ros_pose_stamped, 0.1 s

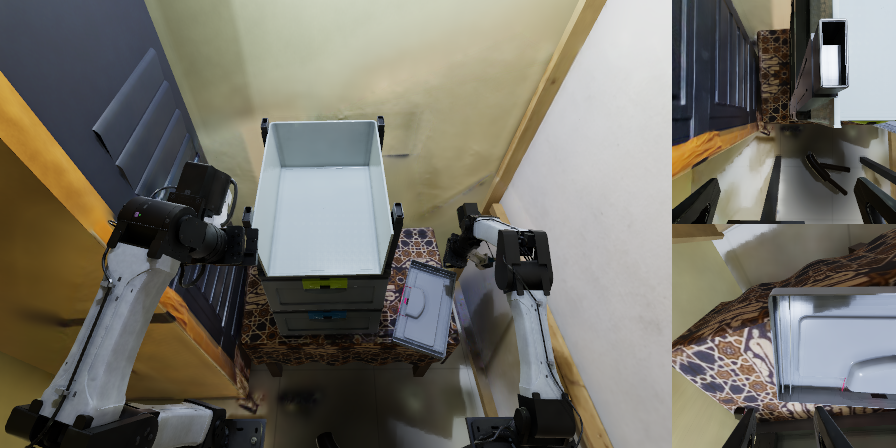R 532 -311 117, 17 15 -98, -93 35 -10, 42. L 277 267 558, 45 2 -89, 1 -100 -2, 95. Camera -94 55 1103, 62 1 -78, 0 -100 -1
right_pose: {position: {x: 0.5318, y: -0.3112, z: 0.1169}, orientation: {x: -0.568, y: 0.815, z: 0.013, w: 0.111}}
right_gripper: {position: 0.0419}
left_pose: {position: {x: 0.2772, y: 0.2674, z: 0.5581}, orientation: {x: -0.973, y: -0.001, z: -0.233, w: 0.009}}
left_gripper: {position: 0.0946}

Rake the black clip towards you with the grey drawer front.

right_pose: {position: {x: 0.5330, y: -0.3113, z: 0.1157}, orientation: {x: -0.568, y: 0.815, z: 0.013, w: 0.110}}
right_gripper: {position: 0.0407}
